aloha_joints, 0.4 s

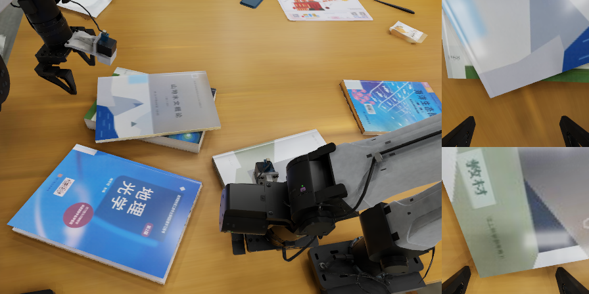R joints 78 77 31 -43 12 80, 72 -140 19, 20 -1 -98, -6 -100 0, 95. L joints -10 147 142 -85 12 101, 478 193 76, -4 -20 -98, -93 36 -4, 95. Camera -112 28 567, 58 -18 -80, -18 -98 9
[-0.171, 2.568, 2.473, -1.479, 0.204, 1.771, 1.00, 1.353, 1.343, 0.542, -0.742, 0.202, 1.404, 1.00]

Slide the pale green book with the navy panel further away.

[-0.171, 2.568, 2.473, -1.479, 0.203, 1.771, 1.00, 1.279, 1.321, 0.529, -0.740, 0.198, 1.332, 1.00]
